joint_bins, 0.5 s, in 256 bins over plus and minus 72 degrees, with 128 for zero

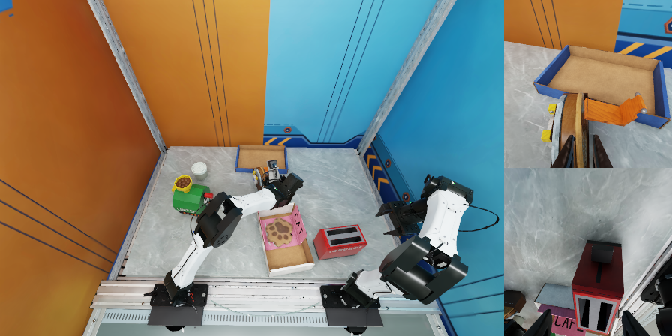R joints -41 83 80 -92 -16 38, 194 -414 195, 13 26 -96, -97 -16 -18, 59. L joints -51 132 100 -15 -60 -41, 458 -23 127, 89 29 -35, 30 -95 -2, 16. Camera -123 40 882, 64 1 -77, 1 -100 0

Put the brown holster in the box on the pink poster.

176 131 134 153 148 130 185 136 98 94 163 169 152 127
